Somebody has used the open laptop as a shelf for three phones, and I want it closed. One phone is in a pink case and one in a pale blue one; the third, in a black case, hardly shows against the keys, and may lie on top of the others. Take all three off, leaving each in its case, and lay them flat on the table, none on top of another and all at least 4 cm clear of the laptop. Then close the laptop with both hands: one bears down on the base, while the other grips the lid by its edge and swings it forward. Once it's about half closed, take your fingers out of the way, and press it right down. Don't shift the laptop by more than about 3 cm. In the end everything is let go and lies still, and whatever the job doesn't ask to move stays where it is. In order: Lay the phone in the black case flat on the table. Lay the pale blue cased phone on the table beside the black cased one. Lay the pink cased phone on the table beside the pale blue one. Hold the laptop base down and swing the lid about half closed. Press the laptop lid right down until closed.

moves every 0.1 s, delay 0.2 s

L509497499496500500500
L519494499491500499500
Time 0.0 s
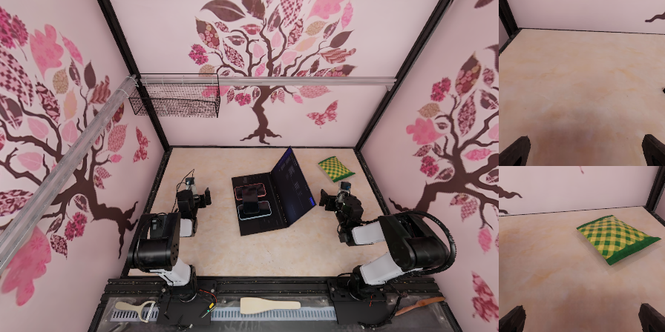C550 R599696375506530595600504493093 L440699378495540592600499506093

L532488499486500499500
L537481501483498498500
L527489497484496499500
L525500491479494499500
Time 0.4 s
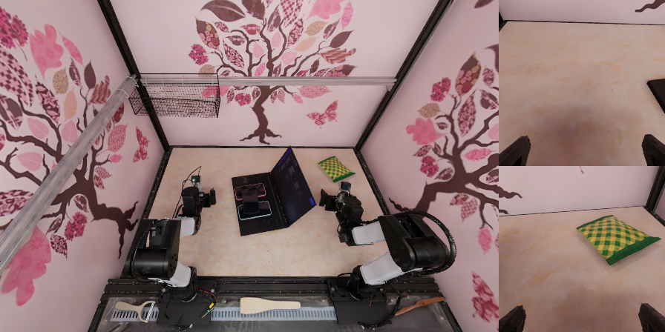C550 R599696375506530595600504493093 L448696379499547588600499501093

L526507487475493500500
L523503490479494500500
L525502491479495500500
L525509487475494501500
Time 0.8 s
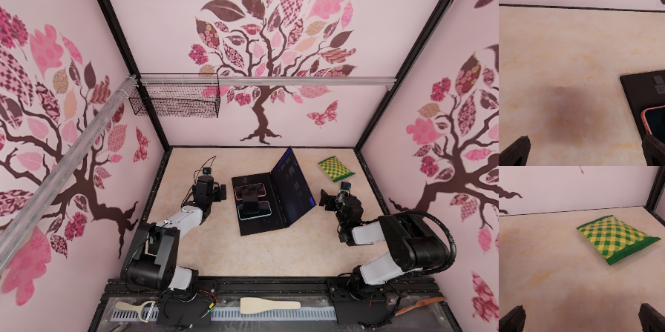C550 R599696375506530595600504493093 L461692379500561579600498501093

L521510488478494501500
L527508487478495501500
L526509485477494501500
L522508488480495502500
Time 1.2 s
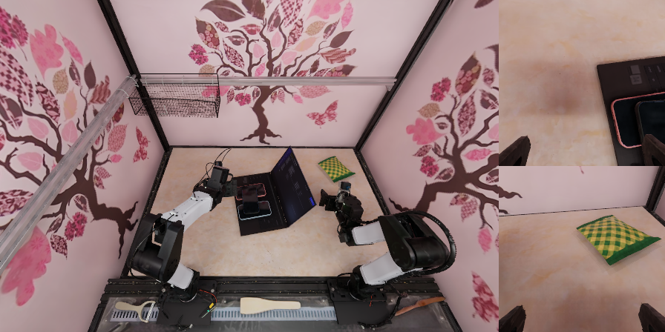C550 R599696375506530595600504493093 L471691378501574567600497503093

L526508487479496501500
L527510484477495502500
L525509487480496501500
L528511484479497501500
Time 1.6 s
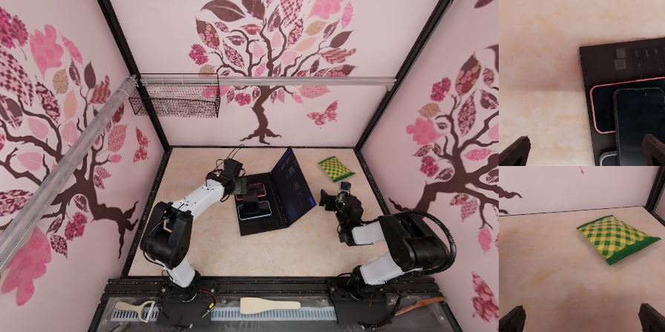C550 R599696375506530595600504493093 L481691377500585553600497505093

L524512481478497501500
L525511484478497501500
L516510484483498501500
L511510482484498502500
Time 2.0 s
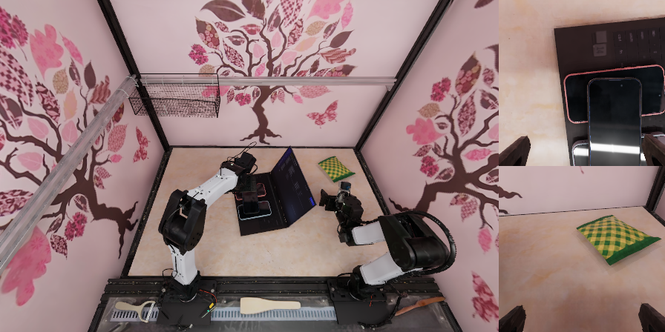C550 R599696375506530595600504493093 L492693377500592538600498506093

L509509483486498502500
L512507487487498501500
L511508487488498501500
L508507486489498502500
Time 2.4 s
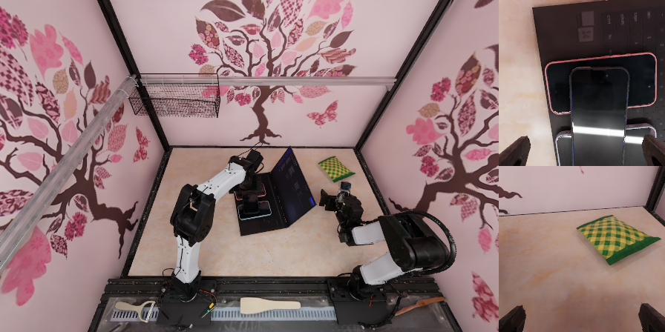C550 R599696375506530595600504493093 L497695376500596528600498508093

L507507487490499502500
L507506488490499502500
L507506489490499502500
L506506489491499502500
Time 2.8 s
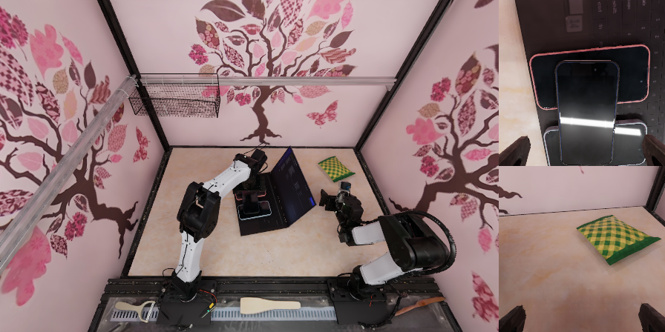C550 R599696375506530595600504493093 L501696375500598521600498508093

L502506488492499503500
L500505488493499503500
L498503489494499503500
L498503491495499502500
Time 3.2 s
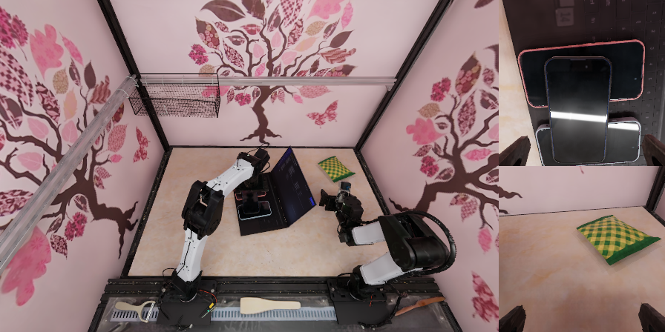C550 R599696375506530595600504493093 L503697375500598518600498508093

L498503491495499502500
L498503491495500502500
L498503493496500502500
L499503495497500502500
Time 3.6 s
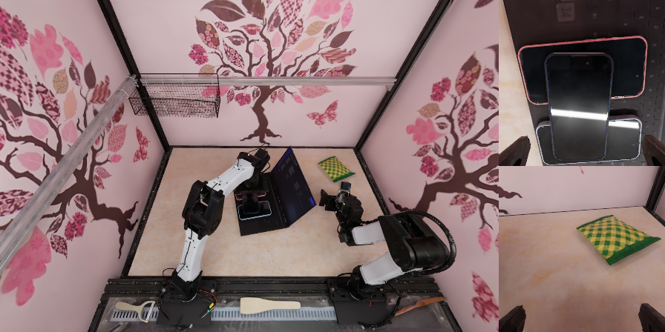C550 R599696375506530595600504493093 L503697374500599516600499509093

L499502496
L500500498
hold
hold
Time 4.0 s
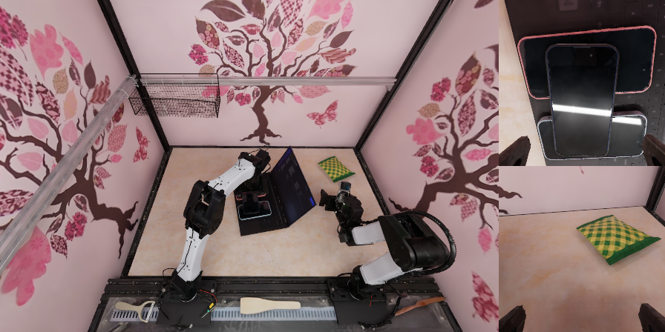C550 R599696375506530595600504493093 L503697372498599512600501509093

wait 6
L499510502
L497519502501502500500
L496525501
L496527500
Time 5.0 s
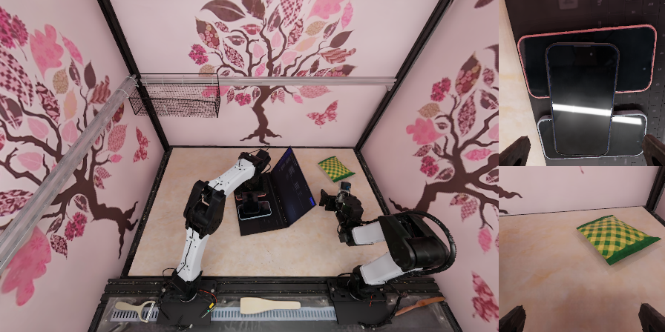C550 R599696375506530595600504493093 L503698372498599513600501509093

L497522502
L498519503
L497519501
L497519500
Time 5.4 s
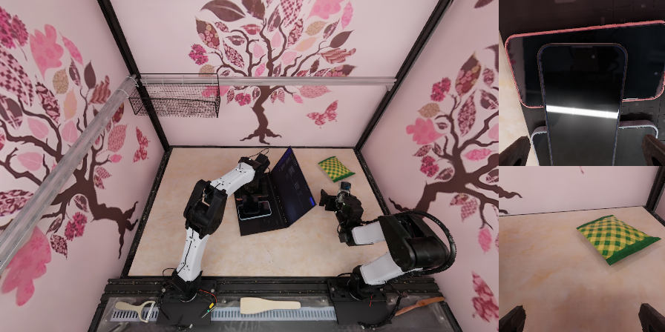C550 R599696375506530595600504493093 L503703372499599513600500508093

L497519500
L496519499
L495518499
L495515498
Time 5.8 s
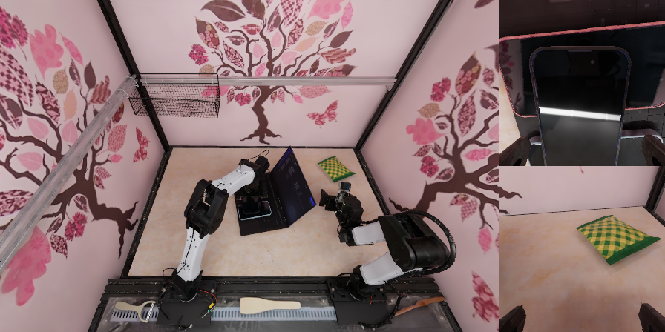C550 R599696375506530595600504493093 L503707373499599514600500508093

L496512498
L496510498
L495510498
L495510497
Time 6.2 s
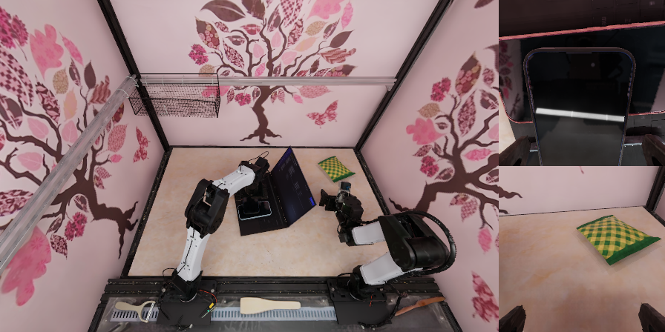C550 R599696375506530595600504493093 L503708373499599514600499508093

L495510497
L496508497
L497505499
L499502500
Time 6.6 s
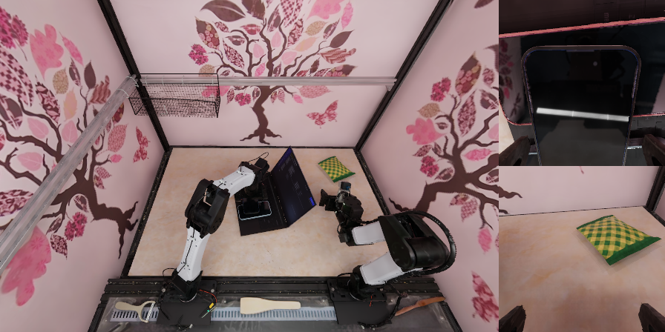C550 R599696375506530595600504493093 L503710372499599513600500508093

hold
L499500500500500500462
L499500500500500500462
L499500500500500500480
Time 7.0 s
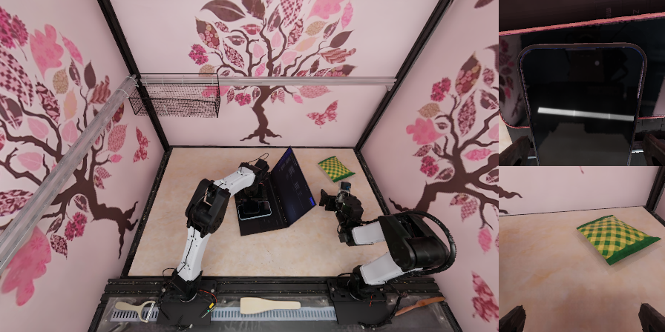C550 R599696375506530595600504493093 L502711372498599513600501507084

L500500499500500500481
L500499499500500500481
hold
L500487500
L500475499
L489468497
L480461497
L483464501502500498490
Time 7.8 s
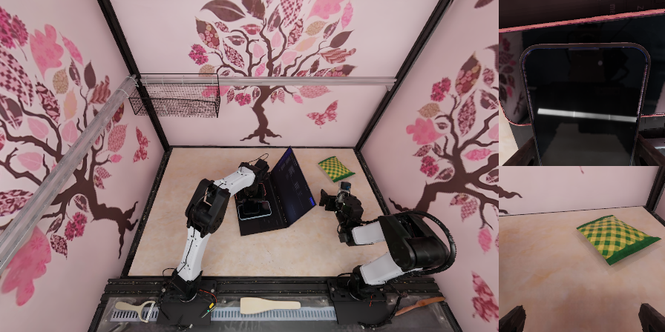C550 R599696375506530595600504493093 L502710371497599511600502507075

L489465502504500497490
L497472501504500497490
L501478500503501497490
L502479500503500497490
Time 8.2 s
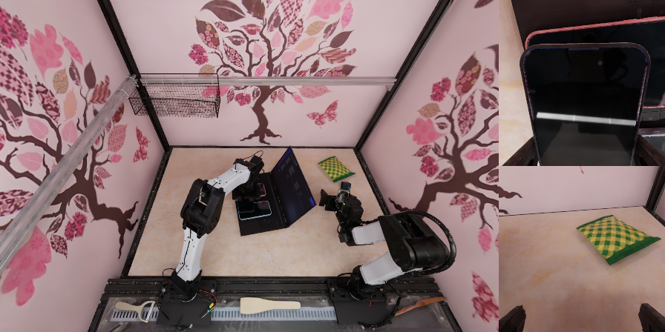C550 R599696375506530595600504493093 L496706371496599510600503507075

L502479501503500497490
L502481501504500497490
L502485502503500498490
L502492503
